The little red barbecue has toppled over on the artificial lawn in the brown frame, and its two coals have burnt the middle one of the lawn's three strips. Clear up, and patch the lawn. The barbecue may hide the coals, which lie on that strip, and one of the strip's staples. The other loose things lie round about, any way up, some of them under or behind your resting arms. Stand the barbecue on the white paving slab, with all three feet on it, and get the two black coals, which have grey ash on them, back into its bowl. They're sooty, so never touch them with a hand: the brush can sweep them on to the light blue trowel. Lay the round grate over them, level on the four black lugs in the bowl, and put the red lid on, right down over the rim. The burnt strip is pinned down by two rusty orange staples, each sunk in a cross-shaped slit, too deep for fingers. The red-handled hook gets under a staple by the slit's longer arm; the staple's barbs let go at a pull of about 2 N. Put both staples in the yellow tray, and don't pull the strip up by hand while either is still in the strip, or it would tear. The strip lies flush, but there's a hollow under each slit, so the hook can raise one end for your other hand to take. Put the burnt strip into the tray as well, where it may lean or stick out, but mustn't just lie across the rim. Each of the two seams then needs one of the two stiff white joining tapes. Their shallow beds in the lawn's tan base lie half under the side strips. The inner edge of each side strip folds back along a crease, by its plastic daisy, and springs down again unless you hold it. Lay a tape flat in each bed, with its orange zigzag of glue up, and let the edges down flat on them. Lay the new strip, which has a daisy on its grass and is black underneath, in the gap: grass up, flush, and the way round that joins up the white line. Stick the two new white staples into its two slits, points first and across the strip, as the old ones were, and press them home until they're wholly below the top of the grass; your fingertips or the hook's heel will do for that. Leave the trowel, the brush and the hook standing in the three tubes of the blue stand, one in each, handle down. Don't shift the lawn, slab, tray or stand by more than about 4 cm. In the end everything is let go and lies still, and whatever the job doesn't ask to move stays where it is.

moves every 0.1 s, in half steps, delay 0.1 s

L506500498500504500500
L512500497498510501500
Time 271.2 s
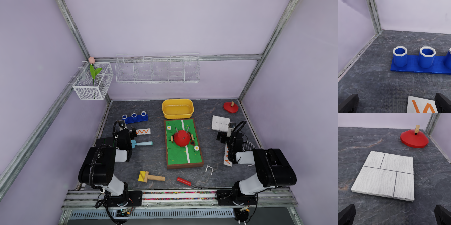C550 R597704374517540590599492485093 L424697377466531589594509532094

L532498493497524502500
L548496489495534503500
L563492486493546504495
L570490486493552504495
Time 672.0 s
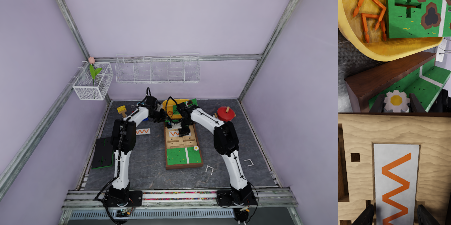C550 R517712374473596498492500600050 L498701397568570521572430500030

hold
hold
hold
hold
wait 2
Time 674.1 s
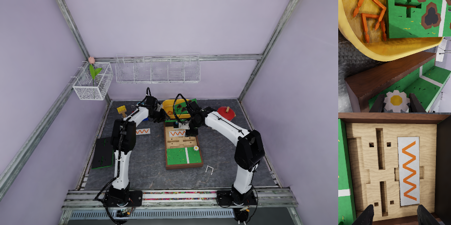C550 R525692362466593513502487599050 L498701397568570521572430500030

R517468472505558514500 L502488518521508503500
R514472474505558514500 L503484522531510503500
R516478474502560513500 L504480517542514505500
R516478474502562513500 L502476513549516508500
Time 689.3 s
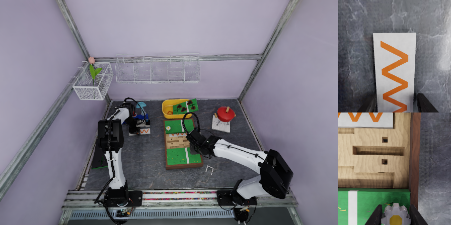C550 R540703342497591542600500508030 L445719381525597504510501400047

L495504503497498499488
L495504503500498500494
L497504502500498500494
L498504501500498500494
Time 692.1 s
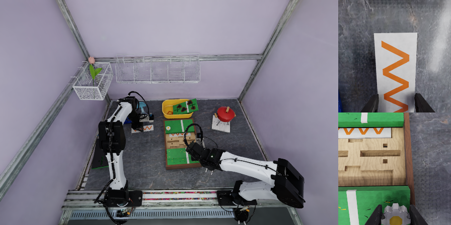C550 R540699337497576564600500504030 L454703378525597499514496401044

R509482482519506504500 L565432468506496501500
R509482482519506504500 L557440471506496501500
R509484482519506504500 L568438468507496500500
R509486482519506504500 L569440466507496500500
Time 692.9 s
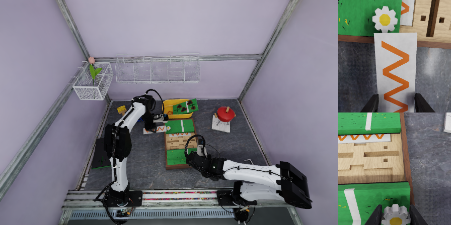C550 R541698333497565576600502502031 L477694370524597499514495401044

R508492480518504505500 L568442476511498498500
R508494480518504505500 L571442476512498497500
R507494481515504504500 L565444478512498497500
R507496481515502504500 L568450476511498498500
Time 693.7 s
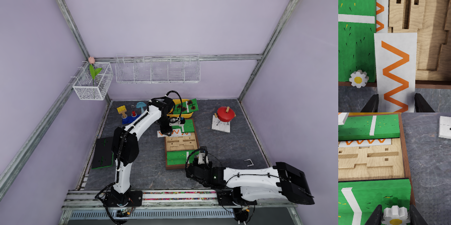C550 R541699328496553585600505502031 L500689361523597500512497401044

R504508481513500501500 L568476486509500496500
R504516478509496496500 L575486490510502493500
R505524475506494491500 L575496497510502493500
R505526475503494491500 L563496503510502493500
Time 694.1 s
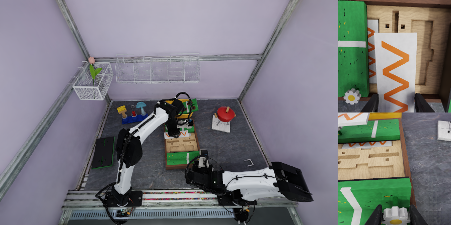C550 R541699326495547588600506502031 L511687356525597501510499400044

R503528476498492489500 L556502501512502492500
R504526478495492489500 L544506497512502492500
R504526481492490488500 L532508498510502493500
R502526482492492488500 L516512492505502497500
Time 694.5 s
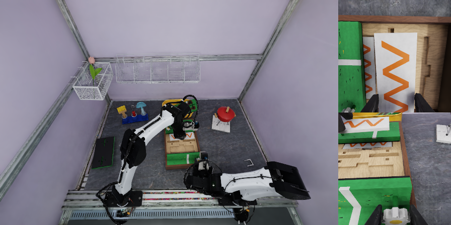C550 R541700324495543590600505503031 L519690354526596503508501400044

R503524483490492490500 L507506493
R502522484490492490500 L502504492504502499500
R502522484489492491500 L502498492
R502522484490492490500 L504490492507502496500
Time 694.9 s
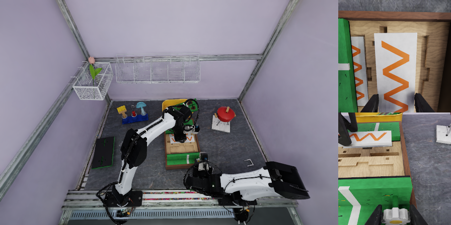C550 R541700324495542590600504503031 L519695352524597501507499400044

R503522486489492491500 L504486495507502496500
R503522486490492492500 L501484494507502496500
R503522486490492492500 L503478493507502496500
R503522486490492490500 L502480492507502496500
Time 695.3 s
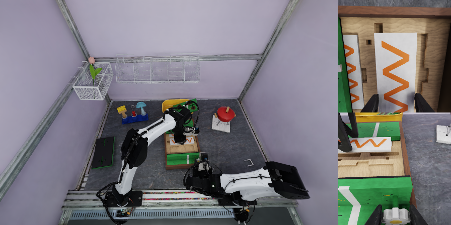C550 R541700324495542590600504503030 L519698351523597499507497400044

R504522485490492490500 L503476493507502496500
R504522485490492490500 L503472498508502494500
R504522485490492490500 L506468501510502493500
R503522486490492490500 L506468501510502493500
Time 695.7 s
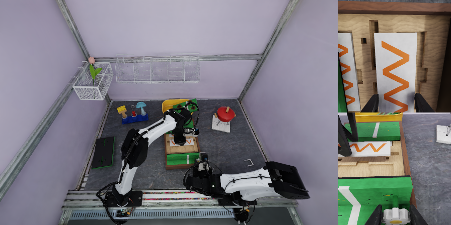C550 R541700324495542590600504503030 L518699350522598498507496400044

R503522486490492490500 L504468502510502493500
R503520486490494492500 L503468501510502493500
R502520489490494492500 L503468501510502493500
R502520489490494492500 L503466501510502493500
R502518489490494492500 L504464502510502493500
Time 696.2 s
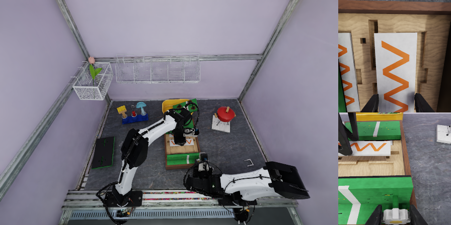C550 R541701323495543590600503504030 L518699350522598498507496400044

R502518489491494494500 L504464502510502493500
R502518489491494494500 L506464501510502493500
R503518491491496494500 L506464501510502493500
R503516491491496494500 L506464501510502493500
R502516492491496494500 L504464502510502493500
R502516492491496494500 L504464502510502493500
R502516492492496496500 L504466502510502493500
R502516492492496496500 L504472502508500494500
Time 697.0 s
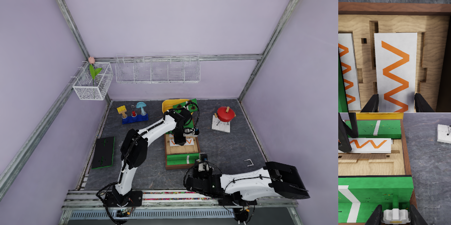C550 R541701323495543590600503505030 L518698350522597499507497400044

R502516492491496494500 L504474502508502494500
R502516492491496494500 L504476502507502496500
R502516492492496496500 L504476502507502496500
R502516492492496496500 L504476502507502496500
R502516492491496494500 L504476502505502494500
R502516492491496494500 L504476502507502496500
R502516492492496496500 L504476502507502496500
R502516492492496496500 L504478502507502496500
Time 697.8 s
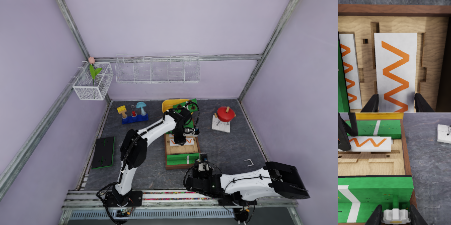C550 R541701323495543590600503505030 L518697350523597499507498400044

R502516492491496494500 L504478502505502494500
R502516492491496494500 L504478502505500494500
R502516492492496496500 L504480502505502494500
R502516492492496496500 L503482501505500497500
R502516492492496496500 L503484501505502497500
R502516492491496494500 L501484502
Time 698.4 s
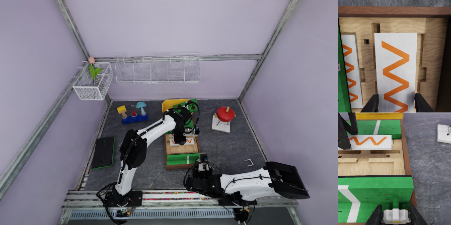C550 R541701323495543590600503505030 L519697350523597500507499400044

R503516491491496494500 L501484502
R502516492492496496500 L501484502
R502516492492496496500 L501484502
R502516492492496496500 L503484501
R502516492492496496500 L501486502
R502516492492496496500 L501490502
R503514493492496496500 L503494501
R503514493492496496500
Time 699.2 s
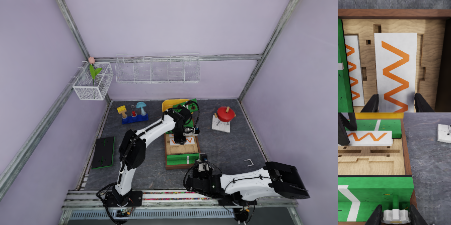C550 R541701323494544590600502505030 L519695350524597501507500400044

R501512494495498496500
R502510496495498496500
R502510496 L501496502
R502508499 L501496502
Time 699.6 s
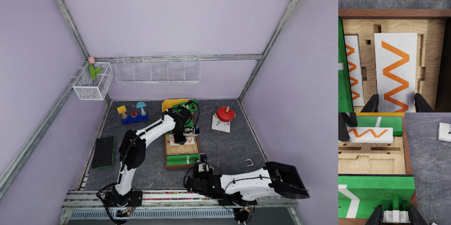C550 R541702322494545589600501506030 L519695350524597501506500400044

R502508499 L501496502
R502504499 L503506493
R502500499499500498500 L503516486
L503530476
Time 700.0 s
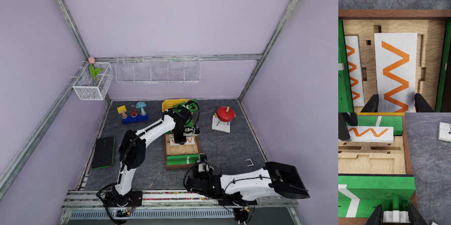C550 R541702322494545589600501507030 L519696349524597502506500400044

L505536475
L507528486
L508522494504496495500
L507518500505496494500
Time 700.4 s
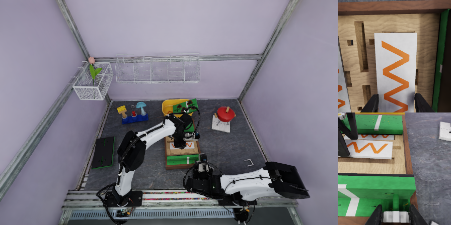C550 R541703322494546589600500507030 L519701345523597501504500400044

L504516499504496495500
L507514500504498495500
L508516502504498495500
L506518498504498495500
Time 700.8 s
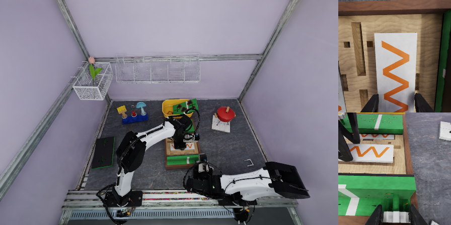C550 R541703322493546589600500507030 L519703344525597502504501400044

L504514499502496496500
R501496502 L506512501504496495500
R499496503 L507512503504496495500
R499496503 L504510502
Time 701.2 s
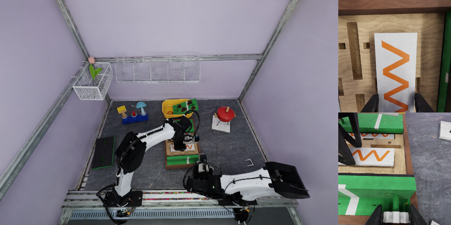C550 R541703322493546588600500507030 L520705344527596504504503400044

R499496503 L504506502
R499496503 L504502502
R499496503
R499496503
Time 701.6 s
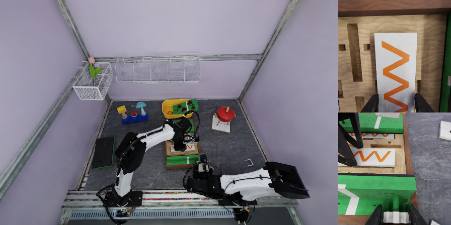C550 R541703322494546588600500507030 L520706344528596505505504400044

R499496503
hold
hold
hold
hold
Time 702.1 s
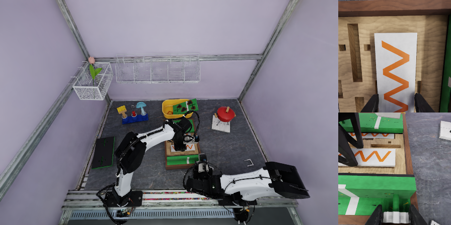C550 R541703322494546588600500507030 L520706344528596505506504400044

hold
hold
L499508498
L497514499497500502500
L496518498
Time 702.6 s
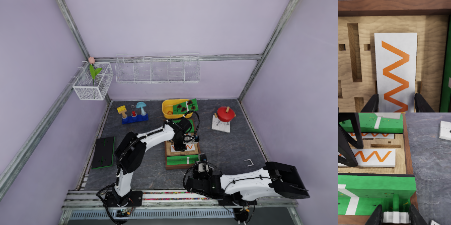C550 R541703322494546588600500507030 L520707344528596505506504400044

L499520498496500505500
L499524498495500506500
L496528498495500506500
L496532498493500507500
L496534498493500507500
L496534498493500507500
L496534498493500507500
L496534498493500507500
L496534498493500507500
L496528498495500506500
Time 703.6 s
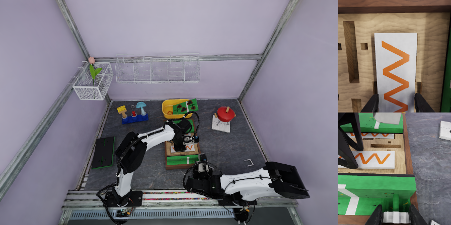C550 R541703322494546588600500507030 L520709344527596504506502400044

L497514499
L500502500
hold
L500500500498500501514
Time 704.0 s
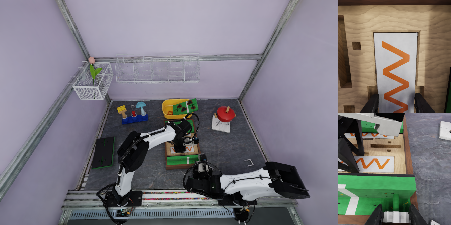C550 R541703322494546588600500507030 L519711343525597502506501400044

L500500500498500501506
hold
hold
hold
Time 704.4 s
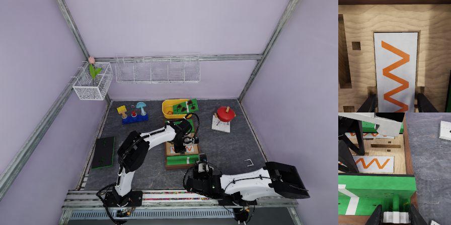C550 R541703322494546588600500507030 L519711343525597502506501400050

hold
hold
hold
hold
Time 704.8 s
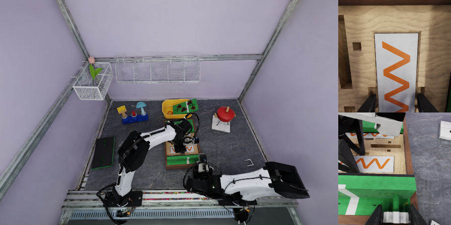C550 R541703322494546588600500507030 L520711343525597502506501400050

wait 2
L501488502502500496500
L502474503505502494500
L503456505509502489500
L505436504513500487500
L506418505515500483500
L504406507518500480500
L489408512516502482500
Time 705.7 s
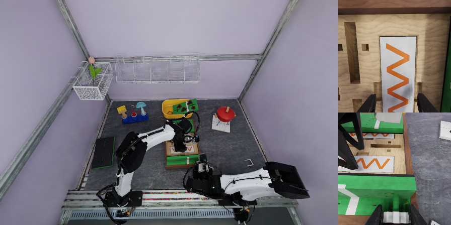C550 R541703322494546588600500507030 L520706344528596505506504400050

L472416519516500482500
L449426525514500485500
L428436529513498487500
L434452520509498489500
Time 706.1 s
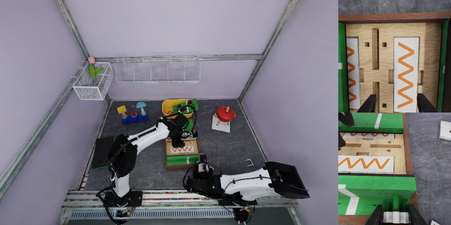C550 R541703322494546588600500507030 L517695348535593513508510401050

L429470502505490494500
L424480488502480496500
L428486483501478497500
L420484489502468496500
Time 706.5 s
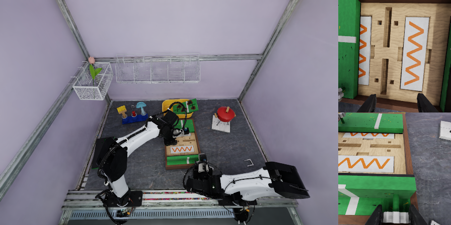C550 R541703322494546588600500507030 L505693349535592516515511402050

L417486491502462496500
L421490491503464498500
L419488495503460498500
L416490494503458498500
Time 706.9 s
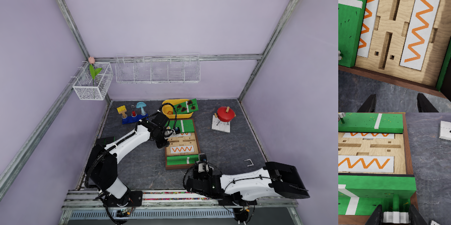C550 R541703322494546588600500507030 L493692346532593519531509405050

L422492495502462499500
R501506497498496497500 L417494491503460501500
R503512493493494493500 L414496488501458502500
R502514492492494491500 L419500485501462502500
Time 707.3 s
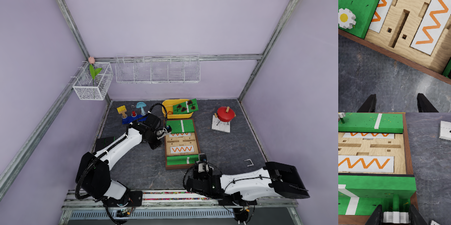C550 R541703322494546588600500507030 L482692345528593524549508413050

R502518492485492488500 L415498485501460502505
R500520490478490486500 L411498486499460503505
R500522490475488485500 L418500486499462503500
R500518493474488486500 L416502482499462503500
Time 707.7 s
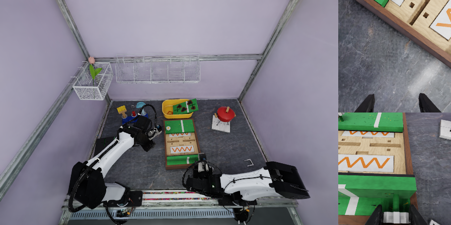C550 R541703322494549587600499507030 L469692344522594528565507424054

R497516495472488487500 L413504479499460503500
R497516495473488489500 L419504480498464504500
R494514499474488491500 L416502480498462504500
R492512503474488494500 L413504479498462504500
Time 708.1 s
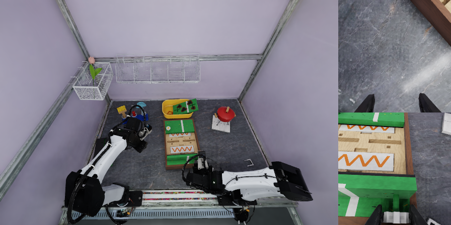C550 R541702323495557582600497508030 L457692342515594529578507438054

R492512503477488494500 L419506477498464504500
R492510506476490497500 L415506475499464506500
R490510507477490499500 L415506475499464506500
R492510506478492500500 L421506476499466506500
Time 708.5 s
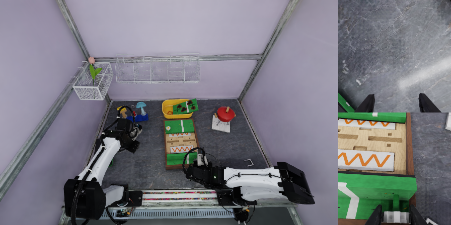C550 R541701324495564577599496510030 L445693340509595530589506454054

R490512507478492500500 L421504476498464504500
R491512508478492500500 L418506476498464504500
R490512507479492502500 L424506477498466504500
R490514510479494502500 L423506475499466506500
